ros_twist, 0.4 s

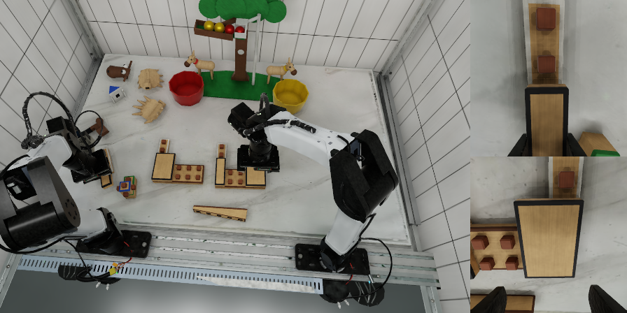R 229 -82 83, 1 1 -100, 5 -100 -1, 70. L 200 385 45, 20 -6 -98, 45 -88 15, 31. Camera -147 -41 847, 48 3 -88, 7 -100 1

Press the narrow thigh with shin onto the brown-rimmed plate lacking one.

right_twist: {linear: {x: 0.000, y: 0.000, z: 0.000}, angular: {x: 0.00, y: 0.00, z: 0.00}}
right_gripper: {position: 0.069}
left_twist: {linear: {x: -0.026, y: -0.022, z: -0.025}, angular: {x: 0.26, y: -0.08, z: -0.03}}
left_gripper: {position: 0.000}
